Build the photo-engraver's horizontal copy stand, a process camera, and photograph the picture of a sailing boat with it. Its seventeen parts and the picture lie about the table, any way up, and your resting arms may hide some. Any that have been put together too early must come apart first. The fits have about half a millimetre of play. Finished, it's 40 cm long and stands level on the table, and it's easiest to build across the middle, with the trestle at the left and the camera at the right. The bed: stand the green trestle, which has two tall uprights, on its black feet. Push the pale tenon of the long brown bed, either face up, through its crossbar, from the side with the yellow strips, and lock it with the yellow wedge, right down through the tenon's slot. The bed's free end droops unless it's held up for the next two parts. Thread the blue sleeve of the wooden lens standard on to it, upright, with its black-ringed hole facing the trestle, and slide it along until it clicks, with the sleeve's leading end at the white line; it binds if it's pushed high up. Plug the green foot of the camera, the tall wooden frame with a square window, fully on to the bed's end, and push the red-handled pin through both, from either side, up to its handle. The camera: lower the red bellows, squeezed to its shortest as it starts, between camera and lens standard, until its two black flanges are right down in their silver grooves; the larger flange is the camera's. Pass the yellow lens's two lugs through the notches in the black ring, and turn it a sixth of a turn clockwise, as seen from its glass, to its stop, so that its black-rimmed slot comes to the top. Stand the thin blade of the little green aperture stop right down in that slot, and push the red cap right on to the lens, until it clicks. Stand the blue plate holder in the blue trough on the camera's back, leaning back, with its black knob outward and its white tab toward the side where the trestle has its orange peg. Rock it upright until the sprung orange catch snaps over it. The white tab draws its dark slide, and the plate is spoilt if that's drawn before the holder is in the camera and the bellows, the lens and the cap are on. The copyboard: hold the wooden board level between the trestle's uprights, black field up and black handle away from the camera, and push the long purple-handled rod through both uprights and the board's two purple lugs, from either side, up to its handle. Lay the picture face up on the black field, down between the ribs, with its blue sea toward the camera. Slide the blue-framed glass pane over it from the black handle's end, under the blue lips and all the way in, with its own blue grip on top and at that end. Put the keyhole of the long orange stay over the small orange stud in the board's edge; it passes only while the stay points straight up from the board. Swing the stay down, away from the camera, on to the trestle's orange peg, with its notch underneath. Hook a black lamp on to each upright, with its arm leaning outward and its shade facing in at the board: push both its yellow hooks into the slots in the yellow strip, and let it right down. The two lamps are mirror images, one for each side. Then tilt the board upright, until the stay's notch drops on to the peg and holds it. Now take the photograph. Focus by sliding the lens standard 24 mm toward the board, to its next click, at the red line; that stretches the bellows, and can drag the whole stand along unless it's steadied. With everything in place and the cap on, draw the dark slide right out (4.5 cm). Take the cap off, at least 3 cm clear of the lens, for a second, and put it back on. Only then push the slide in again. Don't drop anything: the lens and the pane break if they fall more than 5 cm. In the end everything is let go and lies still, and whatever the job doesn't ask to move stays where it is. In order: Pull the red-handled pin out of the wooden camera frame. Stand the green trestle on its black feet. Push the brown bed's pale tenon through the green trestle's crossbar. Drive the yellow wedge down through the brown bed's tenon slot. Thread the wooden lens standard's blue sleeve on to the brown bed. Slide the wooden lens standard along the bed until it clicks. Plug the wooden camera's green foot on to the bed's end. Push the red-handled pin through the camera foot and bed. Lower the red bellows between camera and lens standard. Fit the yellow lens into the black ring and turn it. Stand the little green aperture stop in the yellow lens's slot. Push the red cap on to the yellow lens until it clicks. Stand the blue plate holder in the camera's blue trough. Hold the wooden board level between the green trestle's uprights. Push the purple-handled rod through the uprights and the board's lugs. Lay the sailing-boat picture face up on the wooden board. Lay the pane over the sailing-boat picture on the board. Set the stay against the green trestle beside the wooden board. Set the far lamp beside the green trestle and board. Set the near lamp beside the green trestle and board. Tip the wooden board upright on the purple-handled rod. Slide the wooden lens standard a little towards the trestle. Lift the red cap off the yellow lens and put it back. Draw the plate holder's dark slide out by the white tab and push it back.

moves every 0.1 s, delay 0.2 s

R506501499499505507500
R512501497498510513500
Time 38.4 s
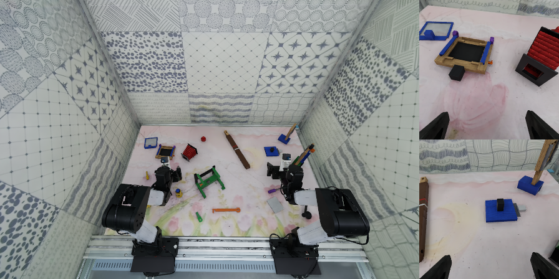C551 R593707372497541591600503501087 L445715368494550586600496509088

R523500495497518523500
R532497493497525529500
R540492491500530535500
R543490489502533538500
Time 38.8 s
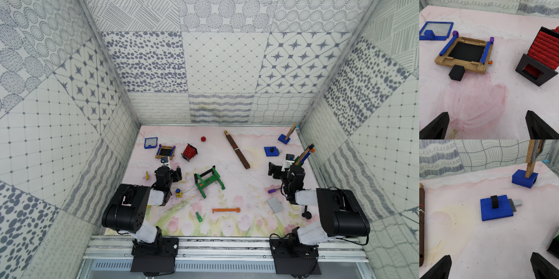C551 R599708370503543590597519488087 L445715368494550586600496509088

R543493489503533539460
R540497488504531540460
R531508490503524536467
R524515492502518532488
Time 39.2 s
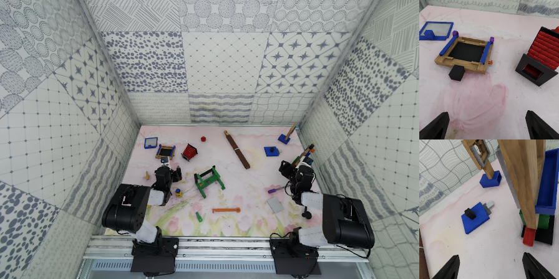C551 R612706367516544588575552460048 L445715368494550586600496509088

R514521493500511524494
R508525493498506517500
R502515496499502510500
R500505499501501505500
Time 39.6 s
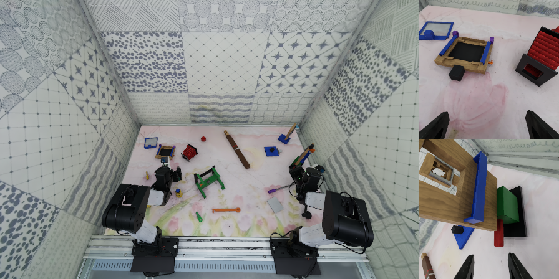C551 R619712364520550584551568447037 L445715368494550586600496509088

R498497502502500503500
R499497501
R499498501
R499498501
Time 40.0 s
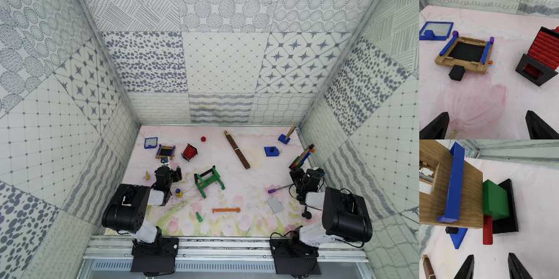C551 R620714363519551584547570446037 L445715368494550586600496509088

R500498501
hold
hold
hold
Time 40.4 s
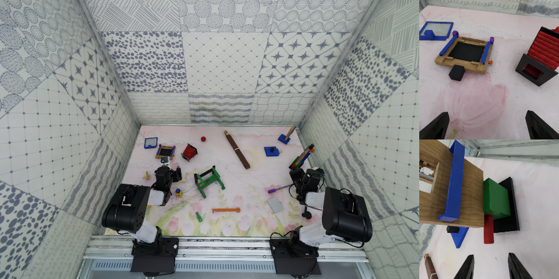C551 R619714363518551584547571447037 L445715368494550586600496509088

R502502507497500495500
R503506512494500491500
R504506513494500491500
R504506514495500493500
R504507511497501496500
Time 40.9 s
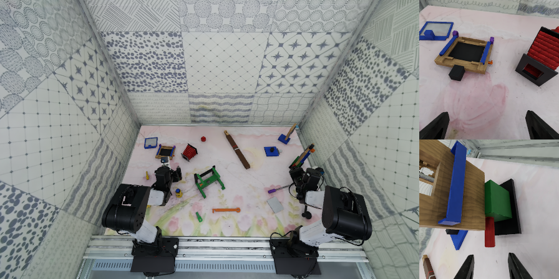C551 R620714366519552583550568446037 L445715368494550586600496509088

R503507512498500497500
R502505510
R502502511
R502501512
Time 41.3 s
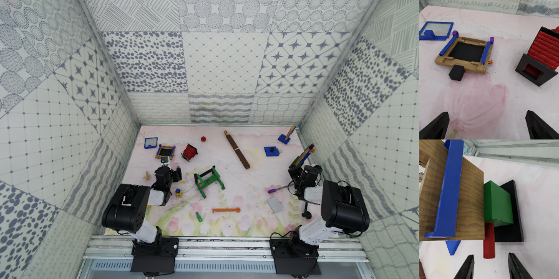C551 R620717368520554582550566444037 L445715368494550586600496509088

R502503512500500498500
R502504511
R501501509
R501500507
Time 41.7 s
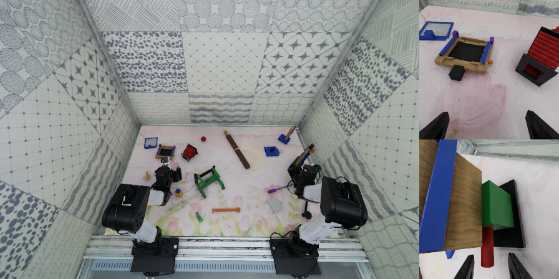C551 R621719370520554582550566444037 L445715368494550586600496509088

R500499506
R501499505
R501499505
R501499505
